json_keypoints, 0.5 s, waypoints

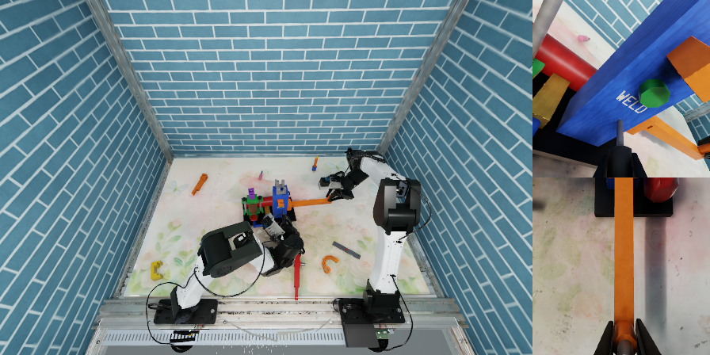R 406 -233 91, -6 51 -86, 99 11 0, 16. L 315 -36 70, 98 -7 -19, 9 -70 71, 18. Camera -123 35 861, 64 0 -77, 0 -100 -1
{"right": {"points": [413.2, -293.7, 193.9, 388.2, -234.9, 90.8, 423.8, -230.8, 90.7]}, "left": {"points": [197.6, -27.6, 92.9, 316.9, -49.0, 83.8, 313.6, -22.5, 57.1]}}

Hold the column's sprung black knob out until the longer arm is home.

{"right": {"points": [409.6, -278.4, 197.9, 394.0, -220.3, 93.6, 413.9, -218.1, 93.7]}, "left": {"points": [197.6, -27.6, 92.9, 316.1, -42.8, 77.5, 314.4, -28.7, 63.4]}}
